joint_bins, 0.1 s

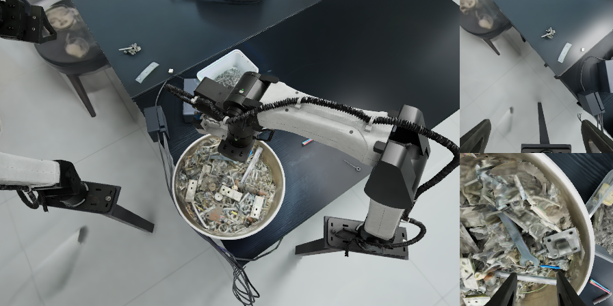R joints 68 113 98 -73 0 -6, 146 -29 130, 2 4 -100, 96 -28 1, 41. L joints 13 77 98 -85 6 12, 272 432 319, 46 0 -89, -1 -100 -1, 94. Camera -118 -46 770, 37 5 -93, 14 -99 0

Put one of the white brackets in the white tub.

138 123 123 129 128 136 102 128 128 128 128 128 128 255
